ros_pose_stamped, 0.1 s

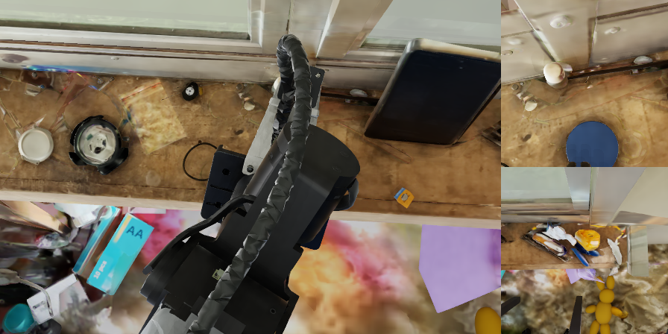R 271 -275 319, 47 0 -88, -1 -100 -1, 93. L 330 77 50, 55 -13 -83, -21 -98 2, 5. Camera 238 105 726, 12 0 -99, 7 -100 1
right_pose: {position: {x: 0.2714, y: -0.2754, z: 0.3194}, orientation: {x: -0.971, y: 0.005, z: -0.240, w: 0.002}}
right_gripper: {position: 0.0932}
left_pose: {position: {x: 0.3296, y: 0.0768, z: 0.0502}, orientation: {x: 0.951, y: -0.098, z: 0.292, w: 0.039}}
left_gripper: {position: 0.0049}

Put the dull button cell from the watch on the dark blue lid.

right_pose: {position: {x: 0.2713, y: -0.2754, z: 0.3195}, orientation: {x: -0.971, y: 0.005, z: -0.240, w: 0.002}}
left_pose: {position: {x: 0.3333, y: 0.0732, z: 0.0397}, orientation: {x: 0.948, y: -0.091, z: 0.305, w: 0.031}}
left_gripper: {position: 0.0000}
